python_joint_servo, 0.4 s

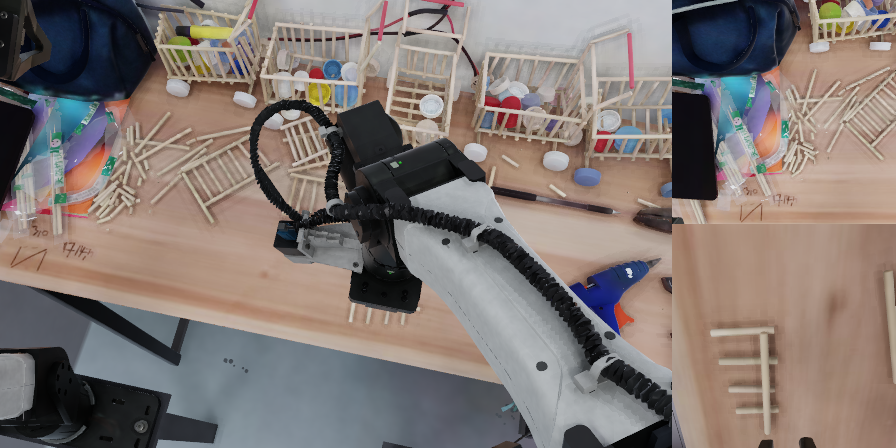R joints 34 85 57 -60 0 -56, 205 -89 73, 3 2 -100, 100 1 3, 11. L joints 13 77 97 -84 5 12, 274 279 293, 44 1 -90, 0 -100 -1, 94. Camera 20 -75 683, 36 7 -93, 20 -98 0
right.servo_j([0.601, 1.482, 0.989, -1.046, 0.002, -0.978])
right.gripper.move(0.011)
left.servo_j([0.228, 1.352, 1.701, -1.469, 0.093, 0.210])
left.gripper.move(0.094)

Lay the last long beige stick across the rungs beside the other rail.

right.servo_j([0.485, 1.695, 1.241, -1.118, 0.004, -1.317])
right.gripper.move(0.026)
